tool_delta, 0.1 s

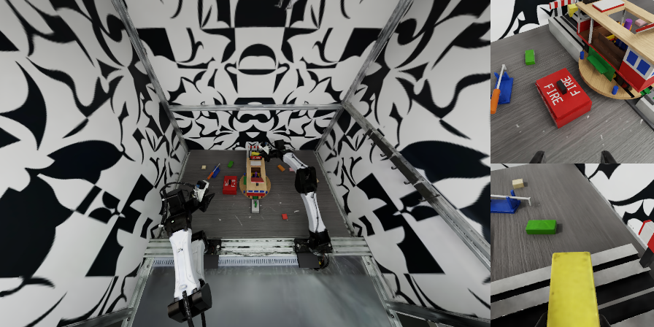R 105 790 705, -86 44 25, 29 2 96, 28. L -180 663 326, 48 46 75, 84 0 -54, 36. Camera 904, 1 78 62, 100 -1 0

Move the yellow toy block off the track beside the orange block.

R548556448457507513472 L500500500500500500501
